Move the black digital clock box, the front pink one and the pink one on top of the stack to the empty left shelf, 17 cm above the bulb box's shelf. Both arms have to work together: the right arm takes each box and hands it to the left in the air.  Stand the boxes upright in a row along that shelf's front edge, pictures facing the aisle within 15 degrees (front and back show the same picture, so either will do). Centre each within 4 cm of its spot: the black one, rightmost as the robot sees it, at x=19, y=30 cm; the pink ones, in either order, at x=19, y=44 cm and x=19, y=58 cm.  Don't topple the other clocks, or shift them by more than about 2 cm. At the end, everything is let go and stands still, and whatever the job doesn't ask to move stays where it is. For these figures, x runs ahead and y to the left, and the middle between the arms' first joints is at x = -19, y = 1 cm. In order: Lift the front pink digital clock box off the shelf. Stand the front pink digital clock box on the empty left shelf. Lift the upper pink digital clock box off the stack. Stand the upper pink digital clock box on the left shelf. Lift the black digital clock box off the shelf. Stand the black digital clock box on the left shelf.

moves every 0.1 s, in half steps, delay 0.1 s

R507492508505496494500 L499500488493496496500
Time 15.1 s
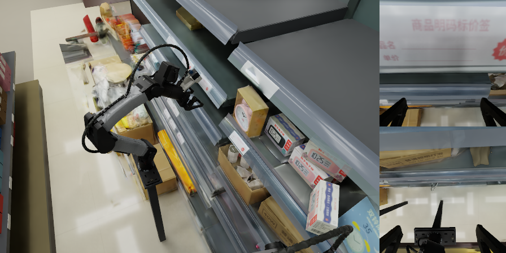C547 R563680285538591519541502409093 L506678453576556533541498409093

R511484517509492487500 L501498476483492494500
R516474526514488480500 L499498466478490491500
R518468531517486475500 L500498455474492489500
R517464533518484473500 L497494449472490485500
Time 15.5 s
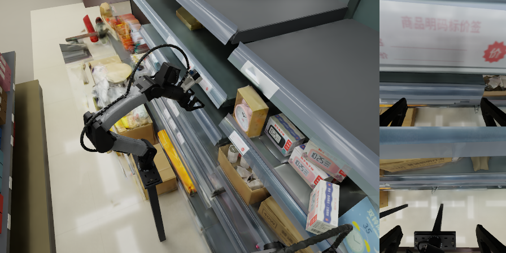C547 R564678286542588522543503410093 L508677450577556531542491410093

R517464533518484473500 L497494445467488485500
R518460534519482472500 L499494441463488485500
R518460534522482471500 L501494437459486484500
R518456536520482470500 L502490431456488480500
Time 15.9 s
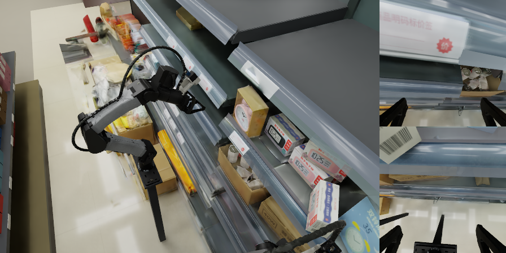C547 R567674290551580532549504413093 L508673439583551524541475412093

R516454535521480468500 L505490428453488478500
R515450537521480468500 L507486429451490477500
R515450537521480468500 L511480434452490475500
R516450535521480468500 L517476437450490474500
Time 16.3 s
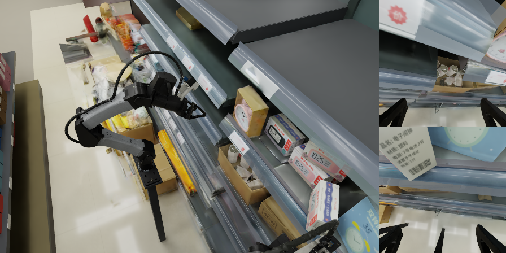C547 R569668294558569542555505416093 L509672425588547511535453419093

R515452532521480468500 L518474438451490473500
R514452530518482469500 L518472438448490474500
R511452531517482471500 L518470439448490474500
R510454528516482472500 L517466441447488473500
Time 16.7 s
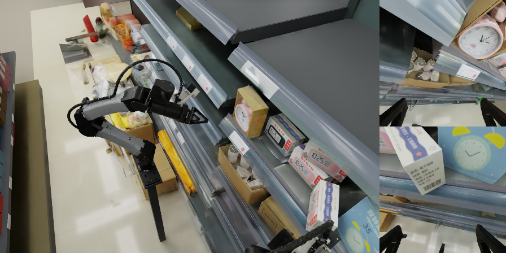C547 R571663297563558552561505421093 L511670411592539497527432431093

R510456525516484472500 L517464441447490473500
R507462522515486476500 L515462440447490473500
R505464521514486478500 L515460440444490474500
R504468518512488481500 L514460438444490474500
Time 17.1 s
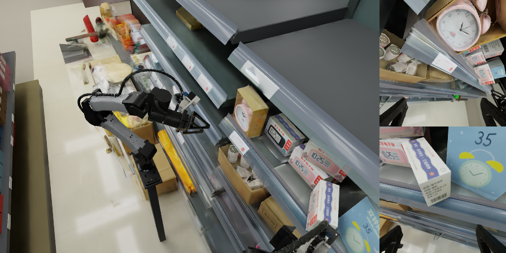C547 R572659300565548559566502425093 L513667397595528486517416449093

R504472513510490485500 L514460438443492475500
R502480510508492488500 L513466435444492478500
R500484509507494490500 L511470434445494481500
R498488508506496492500 L509474435449494485500
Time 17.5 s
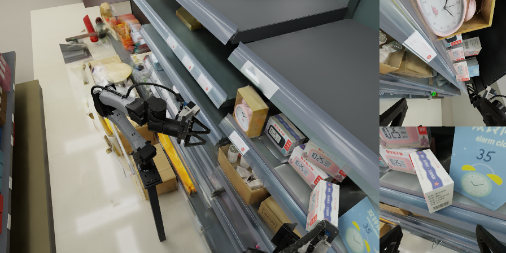C547 R573657302566542562568501427093 L514663384597514478507404472093

R499488506505496494500 L506476440453496487500
R497488505506496496500 L504480448461496489500
R497490505 L500488455466496492500
R499494502 L499494463476498494500
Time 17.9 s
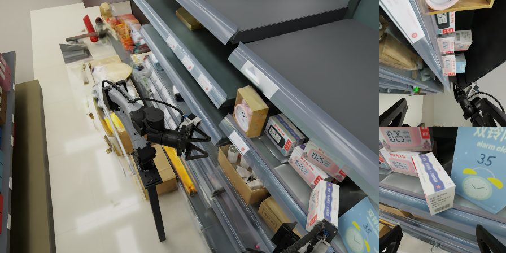C547 R573656302566540564569501428093 L514662372596504474502400490093

L499504468483498498500
L500504482489498499500
L501504494494498499500
hold
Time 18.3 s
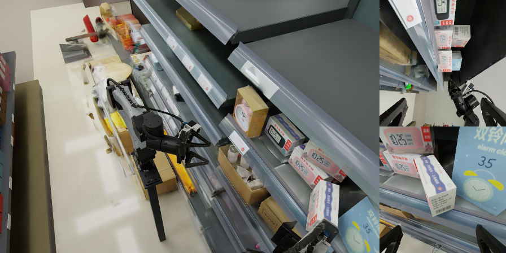C547 R573655303565538565570502429093 L514662367596501473501400498093

L502506501
L502506501
L502506501
L500506500
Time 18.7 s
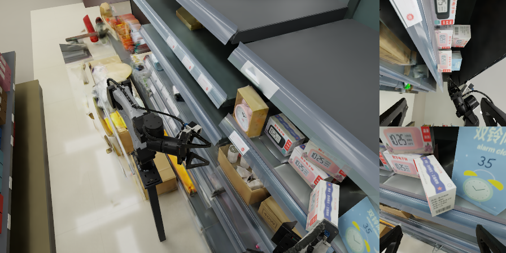C547 R573655302566538565570502429093 L514662367596501473500400499093

L500506500
L500504500
hold
hold
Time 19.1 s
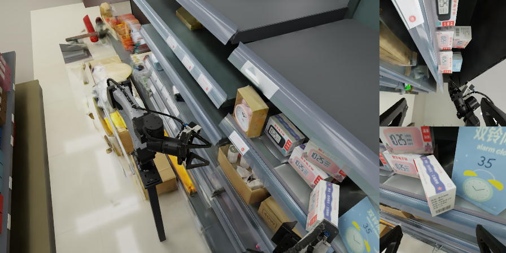C547 R573655302566538565570502429093 L515663367597501474501400499093

hold
R504508505493500505500
R510518507486500511500
R516518517481498515500
R523522525477494519500
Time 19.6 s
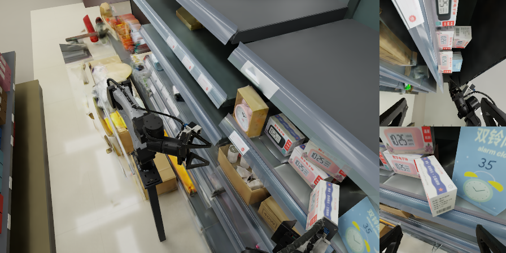C547 R573655303565540564570501429093 L514663367597501474501400499093

R527522527477492519500
R523520525478492516500
R517516524483492511500
R510508525485490508500
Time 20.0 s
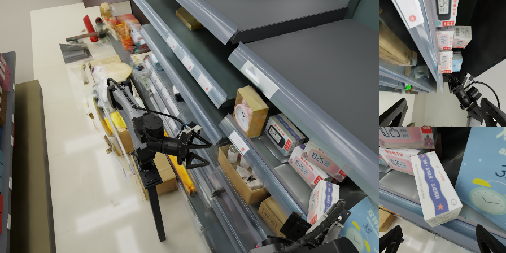C547 R579657309557552564574502433093 L514663367597501474501400499093

R509508522489494503500
R514518521490496502500
R515530519493498501500
R520532522
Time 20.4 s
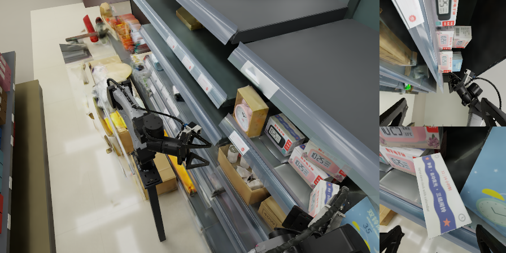C547 R580657313553555564576501435093 L514663367597501474501400499093

R527534523
R528528524
R523522516
R517516511
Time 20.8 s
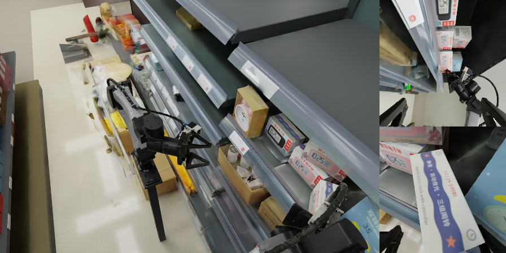C547 R582661316552557564577500436093 L514663367597501474501400499093

R511510505497504501460
R509510505499502502460
R507510504499502502461
R506510505499500502480
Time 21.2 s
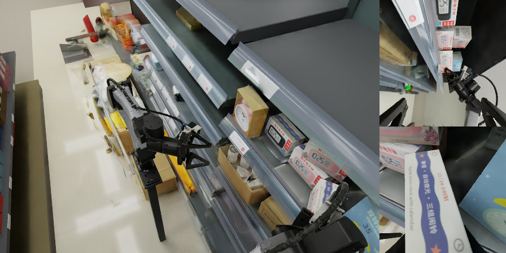C547 R583661316554556563576500435055 L514663367597501474501400499093

R506510505499500502482
R504510505499500502482
R503510504499500502482
R504510502
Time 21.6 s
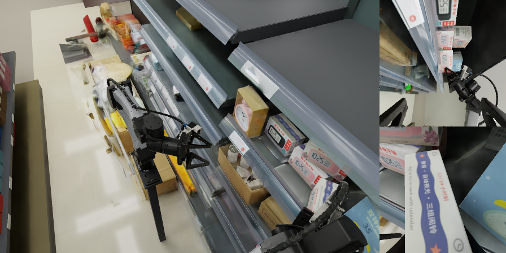C547 R584661316554556563576499435054 L514663367597501474501400498093

R504510502
R496492498500500496490
R490476497504500488490
R485466494504500484490
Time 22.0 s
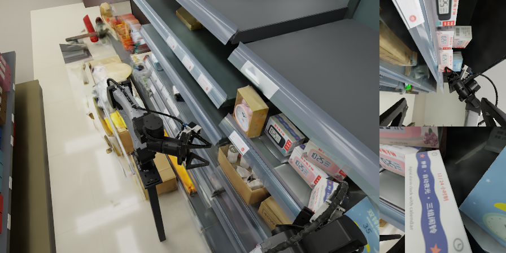C547 R584661317554555563576499435054 L514663367597501474501400498093

R481456493506500480490
R479456494505500482490
R479458494505500482490
R480464494504498484490
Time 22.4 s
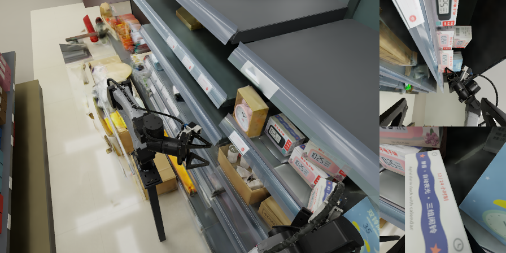C547 R583661316556554563576498435054 L514663367597501474501400498093

R480472494505498487490
R484470496505498487490
R487468495505498487490
R488468496505498487490
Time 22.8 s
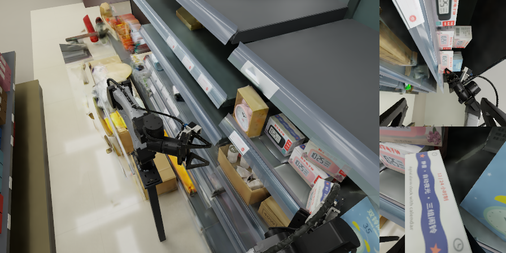C547 R582661316556554563576497435054 L514663367597501474501400498093

R488468496504498488490
R488468496504498488490
R488468496504498488490
R489468499504498488490
R489470499504498488490
R495476502503498490490
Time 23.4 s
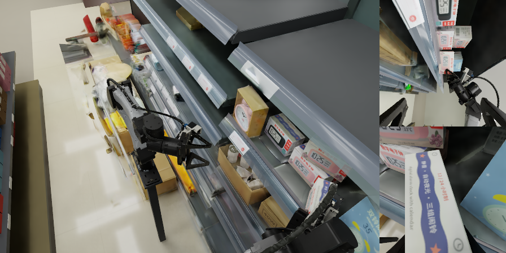C547 R581660316557552563576496435054 L514663367597501474501400498093

R499484502503498495490
R503488504
R505490503
R505492503
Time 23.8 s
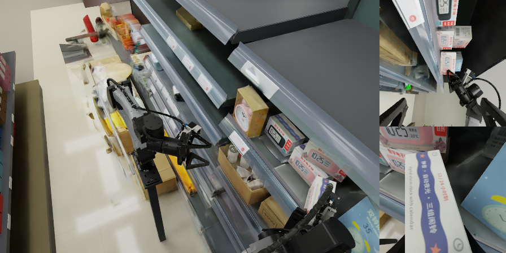C547 R580658316558550564576495435054 L514663367597501474501400498093

R505496503
R506500501
R504504500
R504504500
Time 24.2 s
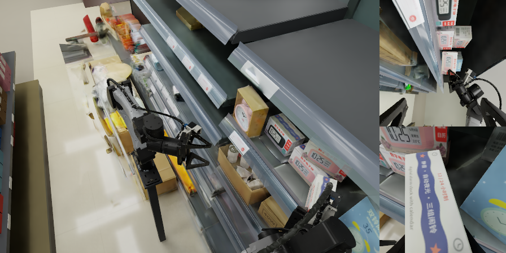C547 R580657316558549565576495436054 L514663367597501474501400498093

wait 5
R490498484496510503490
R480496469495522506490
R461486467495528506490
R442478468495532504490
